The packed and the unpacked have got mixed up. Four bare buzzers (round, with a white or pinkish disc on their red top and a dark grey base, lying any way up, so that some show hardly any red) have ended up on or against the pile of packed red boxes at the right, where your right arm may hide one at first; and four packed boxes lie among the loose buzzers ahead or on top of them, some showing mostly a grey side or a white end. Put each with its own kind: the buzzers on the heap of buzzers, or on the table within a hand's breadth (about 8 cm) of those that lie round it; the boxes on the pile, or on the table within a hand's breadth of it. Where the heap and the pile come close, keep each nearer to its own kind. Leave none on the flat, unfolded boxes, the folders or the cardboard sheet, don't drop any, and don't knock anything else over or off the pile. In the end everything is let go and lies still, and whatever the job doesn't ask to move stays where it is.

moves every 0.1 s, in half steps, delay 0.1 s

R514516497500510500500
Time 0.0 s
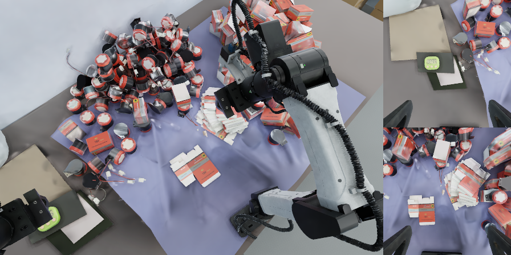C564 R528626334473589537584503554094 L412627262474589538585502553094

R529530495503522499500
R546544491506534499500
R557538491513544501500
R565534498519550500500
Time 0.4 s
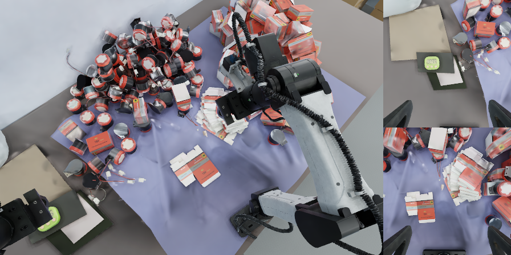C564 R531635331477591535588504547094 L412627262474589538585502553094

R566536504519552500500
R566538508519552500500
R567540509519554500500
R566538508520554498500
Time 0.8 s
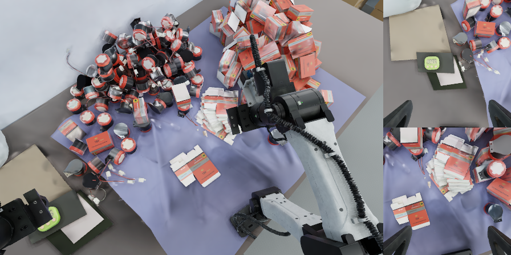C564 R540644328487590541596502527094 L412627262474589538585502553094

R567536506520554498500
R568536507518554497500
R571538507518554497500
R571538507518554497495
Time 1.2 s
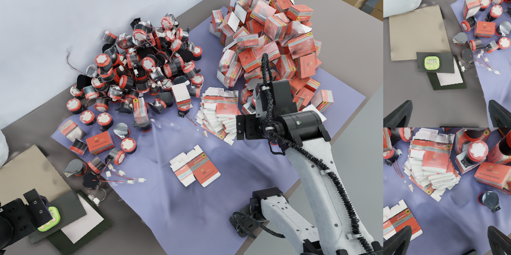C564 R549654326499589546600500503094 L412627262474589538585502553094

R570540506519554496495
R568540507519556496500
R567540509520556494500
R568542512520556494500
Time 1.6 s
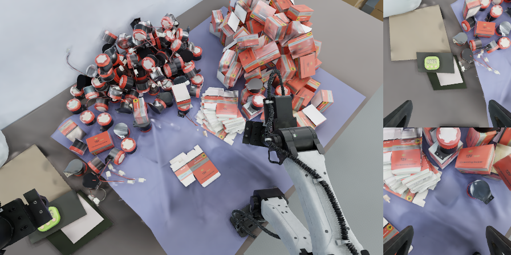C564 R558665324511588546598498479090 L412627262474589538585502553094

R567540514520554494500
R552520516520542494500
R545512519519536493500
R539510520519534493500
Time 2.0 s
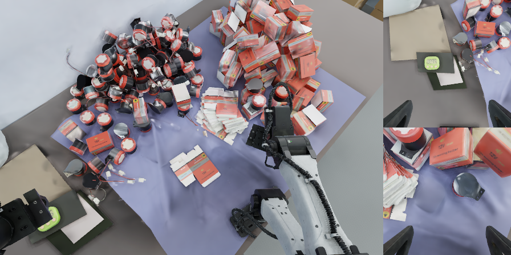C564 R565674323522587545591497459090 L412627262474589538585502553094

R542516517514532492500
R539518513511530493500
R530506512511524493500
R526504511510520495500
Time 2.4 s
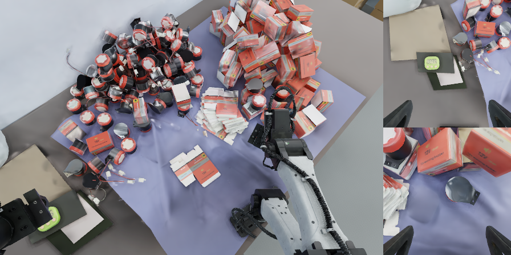C564 R569678325529584545586498449090 L412627262474589538585502553094

R525504509509520494500
R525506509509520494500
R526508507507520493500
R526508507507520493500
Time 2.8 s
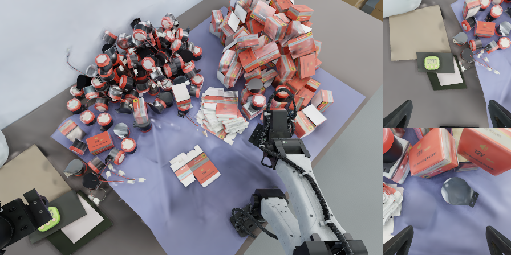C564 R570680325531584544583498444090 L412627262474589538585502553094

R526506507507520493500
R525502506507516493500
R523496505506514494500
R520494506506512494500
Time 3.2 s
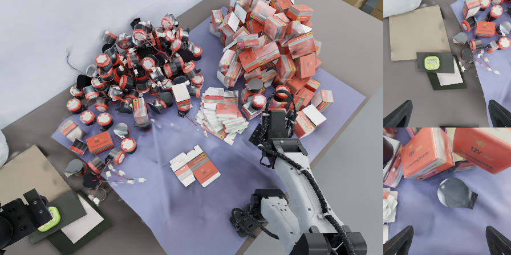C564 R571682326534584543580498441090 L412627262474589538585502553094

R517492503506510494500
R515492502506508494500
R515492502504508493500
R513494501503508495500
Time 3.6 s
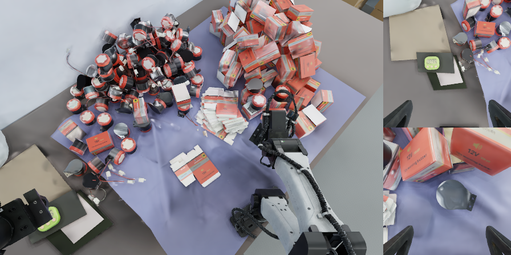C564 R572682326536583543579498439090 L412627262474589538585502553094

R509496501502506497500
R506496501
hold
hold
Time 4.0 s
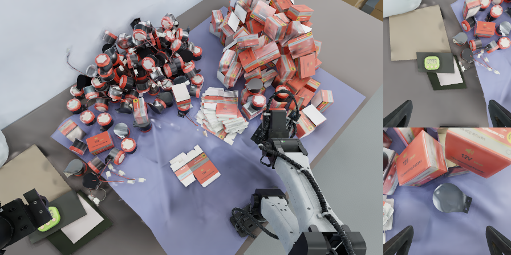C564 R574682326538582543577497437090 L412627262474589538585502553094

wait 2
R511512509502498501500
R522526518
R526542526502496504500
R519550533501488506500
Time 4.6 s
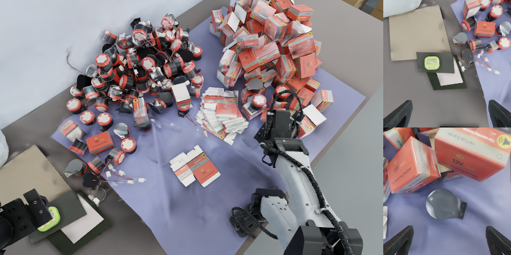C564 R578684327541581542574497433090 L412627262474589538585502553094

R511548540504484505500
R506542546507484504500
R500536545507484504500
R500530538507484504500
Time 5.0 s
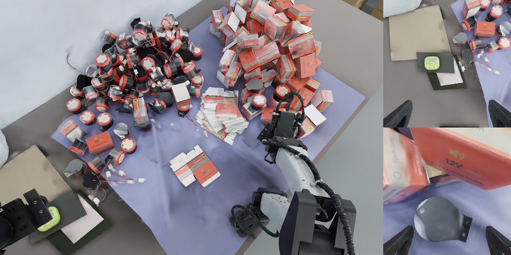C564 R582692330541582540574496432090 L412627262474589538585502553094

R495516530507486504500
R491506522507486504500
R485502517504486505495
R485504509502488504495
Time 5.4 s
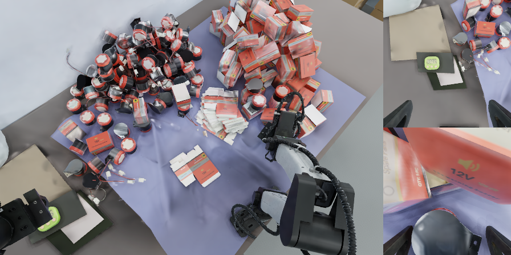C564 R584694333540581542574498433089 L412627262474589538585502553094

R484506507500488504490
R485508505500488504490
R486508503500490504490
R489506503500492504490
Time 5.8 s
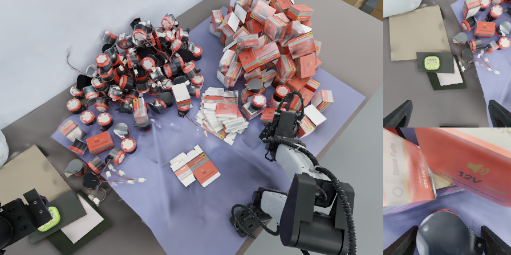C564 R583694334539581544576499435076 L412627262474589538585502553094

R493502500499496502490
R497500501499498502490
R500500500500500500490
R500500500500500500495
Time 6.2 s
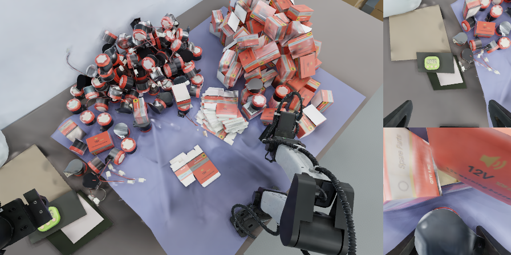C564 R582695334536582545578500437066 L412627262474589538585502553094

R500500500500500500495
R500486500500500500495
R500474500500500500505
R500452500
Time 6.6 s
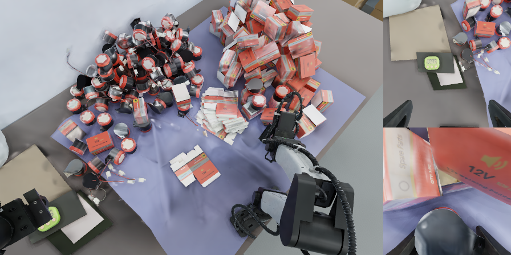C564 R582695334536582545578500437066 L412627262474589538585502553094

R500430500
R500412500
R497412493
R493422481
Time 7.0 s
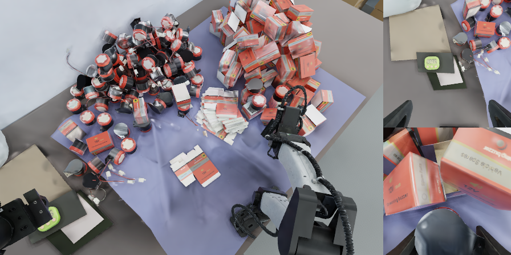C564 R582684336536580548578502438066 L412627262474589538585502553094

R490430475493502500500
R492452476493502500500
R494470480493504500500
R499484483494504501500
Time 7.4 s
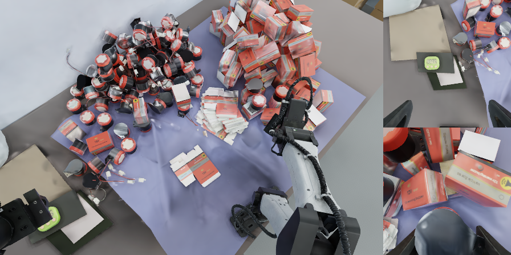C564 R581677334536581547579501438066 L412627262474589538585502553094

R500484488
R501480494
R502478497
R503480499
